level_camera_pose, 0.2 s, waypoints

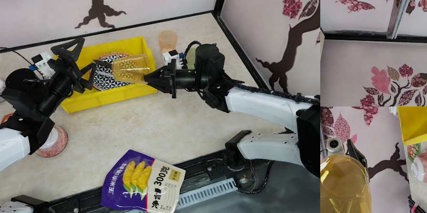R -40 495 377, -99 12 10, 11 98 -13, 4. L -202 430 407, 44 -2 90, -3 -100 -1, 91. Camera 711, 0 87 50, 100 0 0
R490624344401512510511598487004 L449608352544498590497400499091

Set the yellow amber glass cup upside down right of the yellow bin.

R488617342400500504500600500000 L449608352544498590497400499092
